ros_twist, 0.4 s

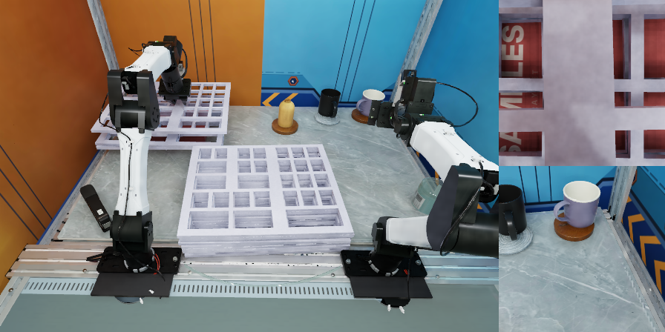R 334 -369 242, 89 -23 -39, -23 -97 4, 93. L 543 287 147, 45 2 -89, 2 -100 -2, 32. Camera -385 33 676, 74 0 -67, 1 -100 1

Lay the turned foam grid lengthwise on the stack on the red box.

right_twist: {linear: {x: 0.000, y: 0.000, z: 0.000}, angular: {x: 0.00, y: 0.00, z: 0.00}}
right_gripper: {position: 0.093}
left_twist: {linear: {x: 0.029, y: 0.037, z: -0.038}, angular: {x: -0.02, y: 0.01, z: 0.01}}
left_gripper: {position: 0.000}
